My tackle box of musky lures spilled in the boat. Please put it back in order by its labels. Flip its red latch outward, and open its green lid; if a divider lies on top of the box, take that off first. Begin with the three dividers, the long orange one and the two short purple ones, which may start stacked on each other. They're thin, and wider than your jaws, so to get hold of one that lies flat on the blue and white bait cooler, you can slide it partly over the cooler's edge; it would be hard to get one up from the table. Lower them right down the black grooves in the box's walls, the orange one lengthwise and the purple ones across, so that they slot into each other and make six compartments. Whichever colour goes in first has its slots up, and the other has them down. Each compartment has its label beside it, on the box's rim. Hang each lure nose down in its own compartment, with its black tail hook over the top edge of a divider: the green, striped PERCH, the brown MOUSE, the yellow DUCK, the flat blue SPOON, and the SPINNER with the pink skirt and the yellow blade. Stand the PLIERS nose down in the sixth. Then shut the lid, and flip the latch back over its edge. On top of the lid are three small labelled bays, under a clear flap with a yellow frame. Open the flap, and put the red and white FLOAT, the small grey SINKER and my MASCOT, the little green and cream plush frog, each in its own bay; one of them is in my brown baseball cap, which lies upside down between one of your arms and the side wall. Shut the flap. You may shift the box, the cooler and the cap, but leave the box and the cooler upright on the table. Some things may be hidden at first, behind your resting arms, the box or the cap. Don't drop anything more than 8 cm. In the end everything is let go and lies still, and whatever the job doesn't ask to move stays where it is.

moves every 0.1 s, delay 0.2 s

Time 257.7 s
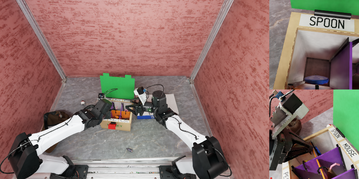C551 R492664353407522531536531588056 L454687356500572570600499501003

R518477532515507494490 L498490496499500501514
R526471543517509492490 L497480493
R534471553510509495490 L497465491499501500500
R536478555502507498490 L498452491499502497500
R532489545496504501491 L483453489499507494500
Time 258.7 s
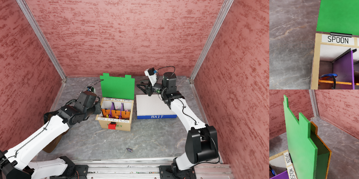C551 R507649380413519546549516586033 L440669352511570570599490494021

R501499499 L480480464514529500500
L485479463519529502500
L493481468519525504500
L498486473517521505500
L506491483511516504500
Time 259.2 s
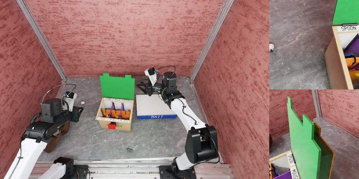C551 R507648379412518544547517587033 L424661341527557578596494472021

L508495491506512502500
L509498495502508501500
L507498496501506500500
L504499497501503499500
L504498497500503499500
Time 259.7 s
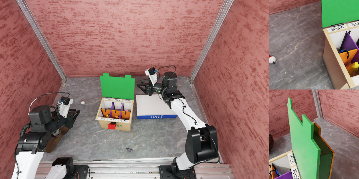C551 R507648379412517544547518587033 L424659337534551579592501460021

L503498498
L501498499
R500502500 L500498499
L499497500
L500497500
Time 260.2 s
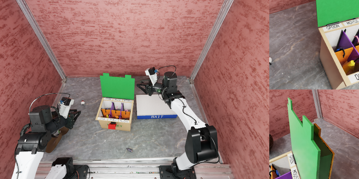C551 R507648379412517544547518587033 L425659337536551578591500458021

R500502500 L500497500
L500497500
L500497500
L500497500
L500497500
L500498500
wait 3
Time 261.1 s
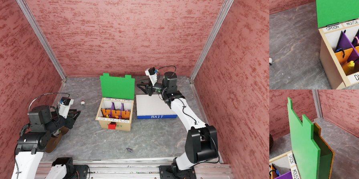C551 R507648379412517544547518587033 L425659337536550579591500458021

R496501504
R491502507
R481504513499501501500
R474501518499502501500
R469495517500501502500
R471488516502501502500
R482484511503501502500
R490483507504501502500
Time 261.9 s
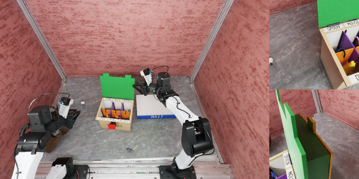C551 R499655385412521543547524585033 L425659337536550579591501458021

R494482497508500499500
R494482490513498497500
R492482480520496492500
R493481470526494489500
R493481459533492485500
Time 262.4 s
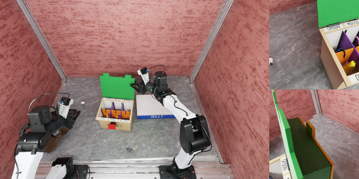C551 R497655385412521543547518586033 L425659337536550579591501458021

R493483453538490482500
R492490448540488480500
R490495444542486480500
R489503444542485480500
R488508445542484480500
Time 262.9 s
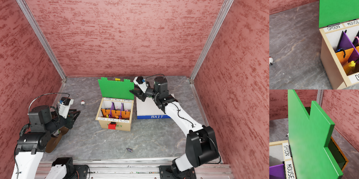C551 R497654370413523544539474589033 L425659337536550579591501458021

R487514450541484480500
R488518455541484481500
R491521462540485482500
R494522467539487483500
R495519475536489486500
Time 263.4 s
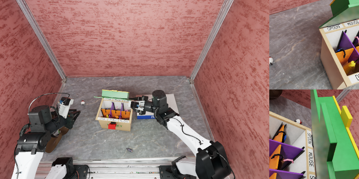C551 R493663351411527538511432572033 L425659337536550579591501458021

R496516481533490488500
R496513487531490490500
R497511489530491491500
R496507491526492493500
R496505493522493494500
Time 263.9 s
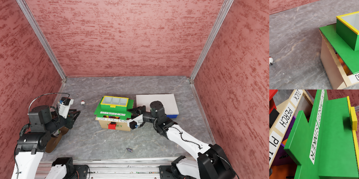C551 R492676343412531535488412547033 L425659337536550579591501458021

R496495497517495497500
R496495497511497499500
R497495498506498500500
R497495498504499500500
R497495498503499500500
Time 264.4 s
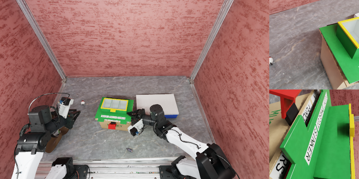C551 R492678342411530535481407531033 L425659337536550579591501458021

R497495498503499500500
R497495498
R497495498
R498495498
R498495498
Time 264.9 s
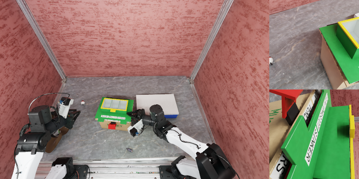C551 R492678342411530536480406529033 L425659337536550579591501458021

R499495498
R499495499
R499495499
R499496498
R499496498
R499495499
R499496499
R499496499
R499496499
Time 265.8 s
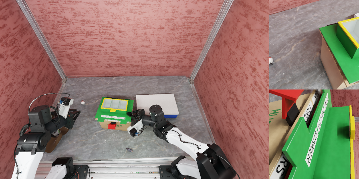C551 R492678341412530536480406529033 L425659337536550579591501458021

R499497500
R499497500
R499497500
R499497500
R499497500
R499498500
R499498500
R499498500
R499498501
R499498501
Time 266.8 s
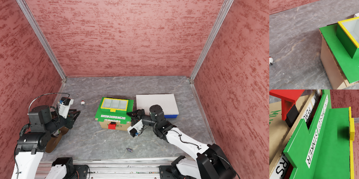C551 R491678341411530535480406529033 L425659337536550579591501458021

R499498501
R503498499 L499501495501498503488
R506499497500499501500 L499503490502497506488
R514500494 L506511486500497507494
R521502492 L511520484497496507500
R527506490498501498500 L517530487493495505500
R532513488496502496500 L517538492490492503500
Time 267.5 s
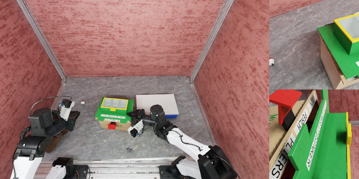C551 R492674339409525533483405526033 L429659332536549580590507456009

R531515491496503495500 L517542495490488503500
R530515493496503495500 L518539498492486502500
R521525496494503493500 L521536499495485502500
R514534499491503492500 L522534500498484501500
R509537500490504492500 L524530497503483500500
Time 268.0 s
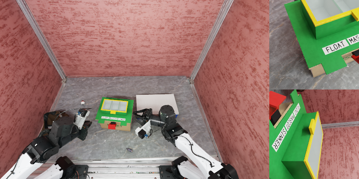C551 R501665336408519534487403520033 L443675326535561571588504453009

R509535502491505492500 L525527496507483498500
R510534503492505492500 L525522494512482496500
R509534503492505492500 L523518494515482493500
R509531504492505493500 L522512494519481490500
R507523504494505495500 L521508495522481487500
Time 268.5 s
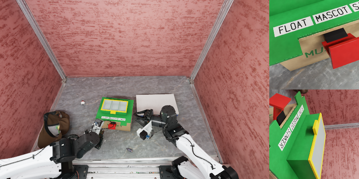C551 R502668335408522532484404523033 L458690319529560574591507459009

R505513504497504497500 L517505501525479485500
R502504502 L514503507527478483500
L506502514524479486500
R500498501 L500501516521481489500
R499498500 L496495513515486492500
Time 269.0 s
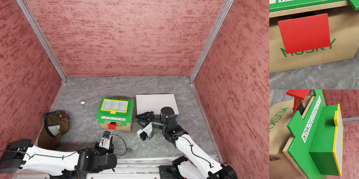C551 R504675336411529535481406529033 L467699317519539590597506477009

R499498500 L494493508510491496500
R499498500 L493492505507494498500
R499498500 L493494504506496501500
R499498500 L493496503505497503500
R499498500 L493497503504497504500
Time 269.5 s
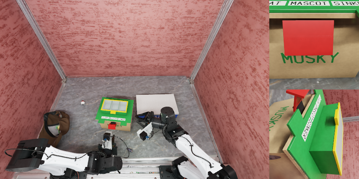C551 R504675336411529535481406529033 L469698319514530595599498486009

R499498500 L493499502503498505500
R499498500 L494501501502498504500
L496501501501499503500
L498501500
L499501500
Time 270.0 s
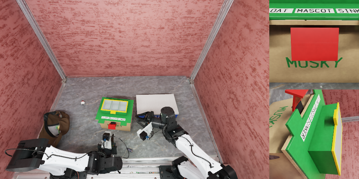C551 R504674336411528535481406528033 L467697320510526596599501489009

hold
hold
hold
L503500504500500498500
L505499508500500497500
L505499516
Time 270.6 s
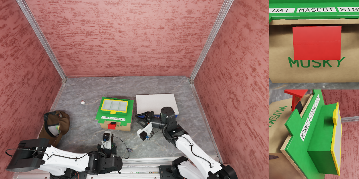C551 R504674336411528535481406528033 L467697320510526596599501489009

L506499521
L506499521499502501500
L507498518498503503500
L508493508497504504500
L507490501495505504500
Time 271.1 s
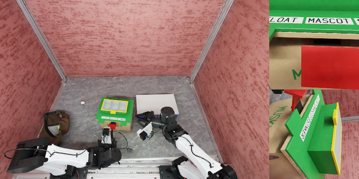C551 R504674336411528535481406528033 L465697328505525597600501494009

L508488497492505502500
L508486496489504500500
L506490497485503501500
L503494497482502501500
L501494498477502501500
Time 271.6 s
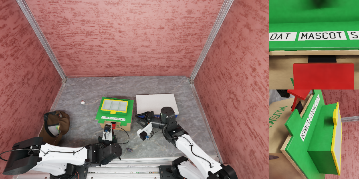C551 R504674336411528535481406528033 L467693328506533594599506491009

L501494497474502500500
L501492499472502500500
L501492499471502500500
L501493500475502500500
L502494500480501500500
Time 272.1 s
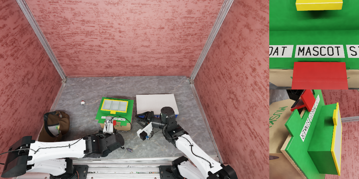C551 R504674336411528535481406528033 L467689330505558582600504491009

L501489498488500499500
L500485495494499499500
L502480492499499497500
L504478490500500495500
L505481492501500495500
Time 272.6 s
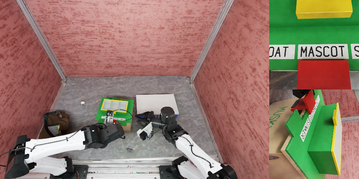C551 R503674336411528535481406528033 L466687328502572569599506490009

L504485494501500495500
L503489497501500496500
L503490498501500496500
L504490498501501496500
L505489498502501496500
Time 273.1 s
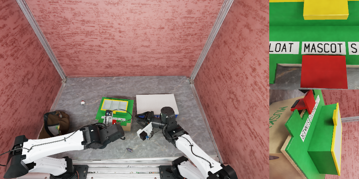C551 R503674336411528535481406528033 L466685327502572569600505491009

L505490499501501497500
L503494500
L501498500
hold
hold
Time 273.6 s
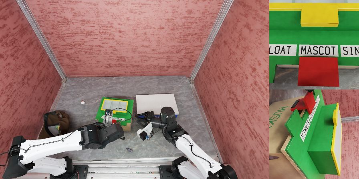C551 R503674336411528535481406528033 L467682327505571570600502491009

L505493501505501494500
L509486502510502488500
L508477504518505487500
L505473507525508490500
L503483518526503498500
L502494529525497505500
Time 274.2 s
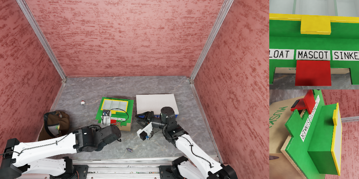C551 R503674336411528535481406528033 L468677326516560578599492486009

L505504533517494507500
L505509532511494507500
L504506532506495504500
L504504531504498502500
L503504526502500502500
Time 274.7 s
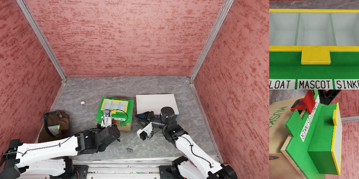C551 R503674336411528535481406528033 L469677336510544589599499490009

L504505521
L506507512500503502500
L506505509
L505504506
L504504506
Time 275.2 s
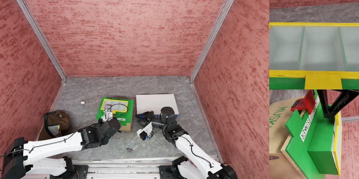C551 R503674336411528535481406528033 L468677342507543590600502491009

L504504505
L504504505
L503504504
L502503503
L502502501
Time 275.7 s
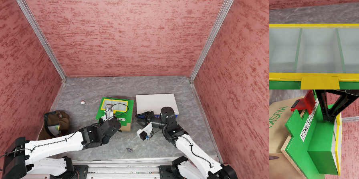C551 R503674336411528535481406528033 L469678343508543590600502491009

hold
hold
hold
L499498499
L498496499
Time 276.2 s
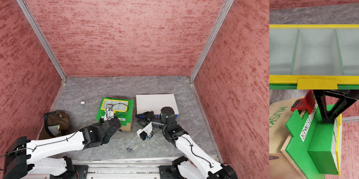C551 R503674336411528535481406528033 L469678344508543590600501490009

L497490500
L497484501
L498476506
L499467510500501500500
L501458518
L502449526502499497500
L504444538504498495500
L505454541502500497500
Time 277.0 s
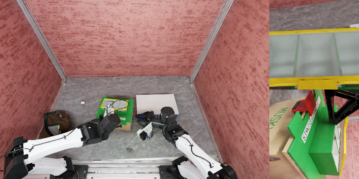C551 R503674336411528535481406528033 L470669348509545589599503489009

L506473541
L506482541
L506491536500502502500
L506496532
L506498523
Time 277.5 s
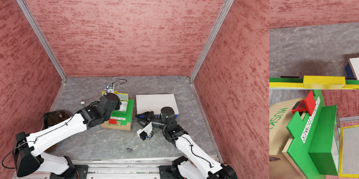C551 R503674336411528535481406528033 L470658366507543590600501491009

L505497517
L505495509
L504494505
L504493503
L504493502
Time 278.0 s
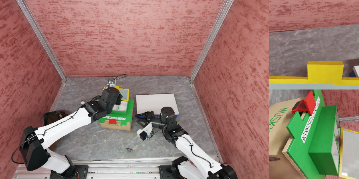C551 R503674336411528535481406528033 L471660372508544590600502491009

L504493502
L503493502
L503494501
L501497500
hold
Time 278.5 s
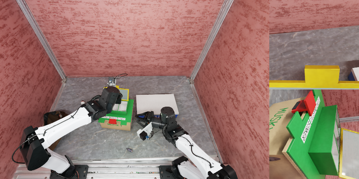C551 R503674336411528535481406528033 L472658373509543590599501490009

hold
hold
L498497490499500501540
L497494482498499502540
L487490474498503503535
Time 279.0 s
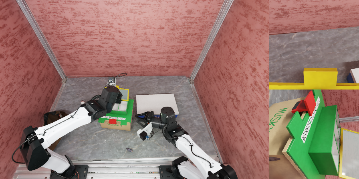C551 R503674336411528535481406528033 L472658373509543590599501490028

L476484469499506503515
L451491477496506508508
L434509488492506515500
L424531500485503522500
L428547502478502525500
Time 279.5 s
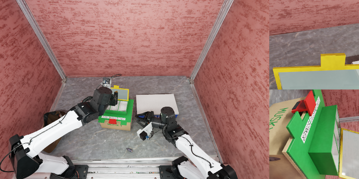C551 R503674336411528535481406528033 L460652367510544589599505487063

L436553500472502523500
L438554500468501521500
L441555503465501515500
L443552504464501510500
L447553505463501503500
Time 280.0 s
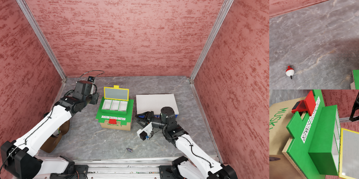C551 R503674336411528535481406528033 L429668373490569572596527488063

L451553506464502497500
L456555509467503489500
L459556511470504483500
L469547508477504482500
L478538506483505483500
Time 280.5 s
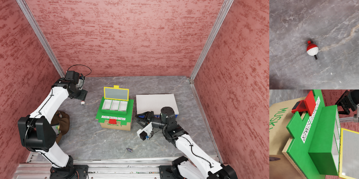C551 R503674336411528535481406528033 L404687382490592538597518484063

L496521497490505488500
L505508494494505492500
L511502491496504495500
L509501491496503497500
L508502492497502498500
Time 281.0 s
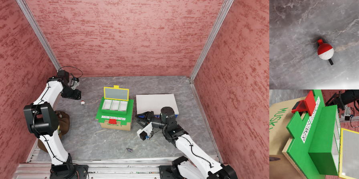C551 R503674336411528535481406528033 L396697386502596527598503481063

L507502492497501498500
L505502493497501498500
L504501494
L503501496
L502500498
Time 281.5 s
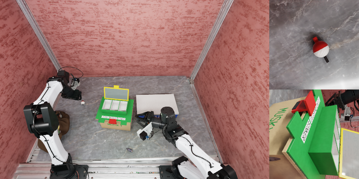C551 R503674336411528535481406528033 L397697384504597525598501480063

hold
hold
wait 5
L500506510503503501500
L501511520506506502500
L504524529507512503500
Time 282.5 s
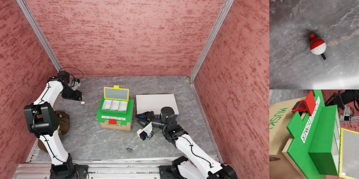C551 R503674336411528535481406528033 L397697384505597524598500479063

L507538534507516504500
L506543526503514503500
L504540517500510502500
L501531509498506501500
L500527505497503500500
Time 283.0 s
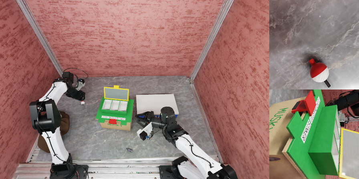C551 R503674336411528535481406528033 L400707392506596528594505465063

L500529501495501500500
L500532499494501499500
L500532498494500499500
L500532497494500499500
L500526497495500499500
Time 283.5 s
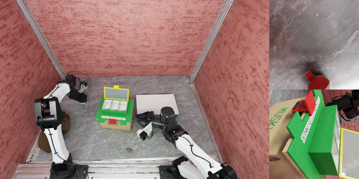C551 R503674336411528535481406528033 L400716393506597523593503463063

L500521497496500499500
L500516497497500499500
L500513498
L500512497
L500512497
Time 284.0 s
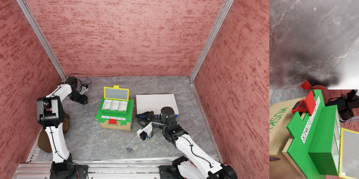C551 R503674336411528535481406528033 L400720393507598521593501463063

L500512497
L500512497
L500511497
L500508497
L499503499
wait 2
L499500500500500500495
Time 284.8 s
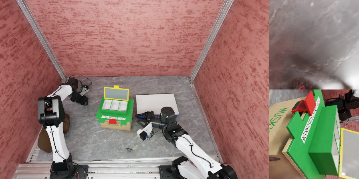C551 R503674336411528535481406528033 L400723392507598519593500463063

L499500500500500500495
L500500500500500500490
L500500499499500500490
L500500499499500500490
L500500499499500500490
L500500499499500500490
